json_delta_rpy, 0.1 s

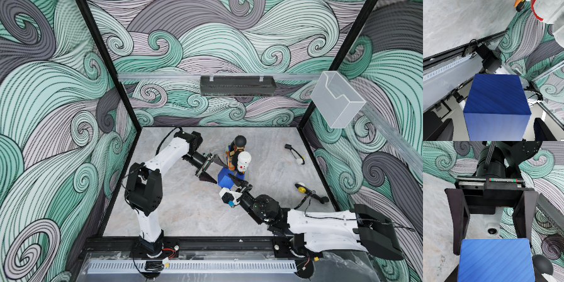R 199 1 233, 77 64 -2, 46 -54 71, 52. L 234 27 228, -42 -82 -38, 47 -56 68, 79. Camera -138 68 869, 66 -1 -75, 0 -100 0

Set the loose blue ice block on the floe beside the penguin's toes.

{"right": {"position": {"x": -0.1, "y": -0.1, "z": 0.3}, "grip": 0.10}, "left": {"position": {"x": -0.7, "y": -2.0, "z": -1.1}, "rotation": {"roll": 0.0, "pitch": -0.3, "yaw": 0.0}, "grip": 0.79}}
